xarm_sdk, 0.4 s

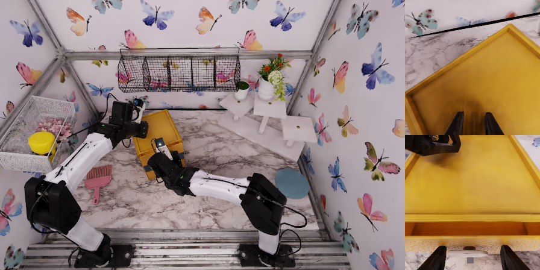R 326 92 195, 82 32 -47, 38 -92 3, 57. L 451 188 237, 70 -17 -69, -24 -97 -1, 21. Camera -117 -62 893, 62 0 -78, 0 -100 0
right.set_servo_cartesian([326.3, 91.7, 194.6, 176.4, -61.7, 25.6])
right.set_gripper_position(560)
left.set_servo_cartesian([451.0, 188.2, 236.9, -179.4, -46.4, -14.5])
left.set_gripper_position(202)

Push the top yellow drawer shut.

right.set_servo_cartesian([343.0, 103.6, 196.3, 179.0, -62.9, 24.3])
right.set_gripper_position(572)
left.set_servo_cartesian([437.5, 192.1, 210.6, -179.6, -41.1, -14.4])
left.set_gripper_position(195)
